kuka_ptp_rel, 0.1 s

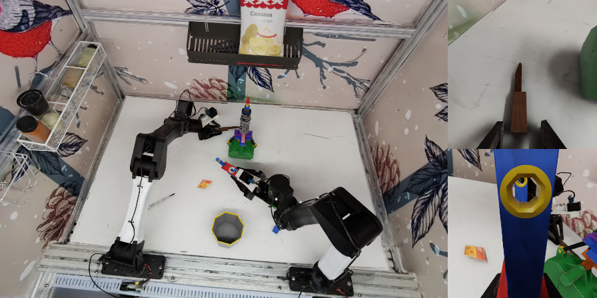R joints 37 102 27 65 -18 -24, 313 -13 117, 57 80 -19, 80 -49 34, 32. L joints -8 155 120 -14 55 43, 578 79 15, 24 -86 -45, -96 -28 1, 34. Camera -92 14 935, 53 3 -85, 8 -100 1

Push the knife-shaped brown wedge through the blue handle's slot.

R: GRIP(0.0)
L: PTP_REL {A1 0.01, A2 0.05, A3 0.15, A4 -0.04, A5 -0.01, A6 0.00}
L: GRIP(33.7)
